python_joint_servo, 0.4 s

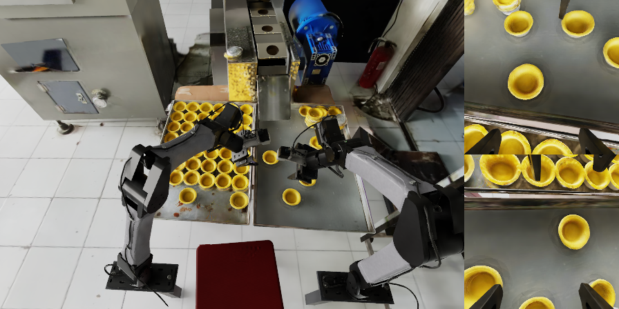R joints 17 93 68 -39 -23 -64, 347 -147 103, 27 50 -82, 96 -13 24, 76. L joints -32 119 98 -35 29 45, 398 -18 99, 14 -66 -74, -99 -10 -9, 75. Camera -101 30 814, 57 4 -82, 5 -100 -1
right.servo_j([0.289, 1.619, 1.188, -0.674, -0.397, -1.125])
right.gripper.move(0.076)
left.servo_j([-0.555, 2.085, 1.707, -0.613, 0.514, 0.789])
left.gripper.move(0.075)

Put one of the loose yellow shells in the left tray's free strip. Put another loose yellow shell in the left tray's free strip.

right.servo_j([0.081, 1.835, 1.349, -0.952, -0.499, -1.579])
left.servo_j([-0.634, 2.561, 2.426, -0.904, 0.452, 0.721])
left.gripper.move(0.076)
